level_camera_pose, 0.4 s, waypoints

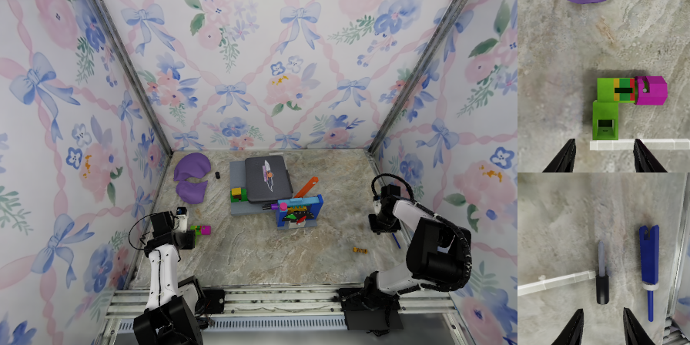R 507 854 372, 26 96 6, 96 -25 -10, 38. L -285 821 326, 0 88 48, 100 0 -1, 52. Camera 900, 0 78 62, 100 0 0
R627714343526596506596475490038 L429705331500588548600500499052

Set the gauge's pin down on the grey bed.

R628719344526596508596475491037 L429705331500588548600500500053
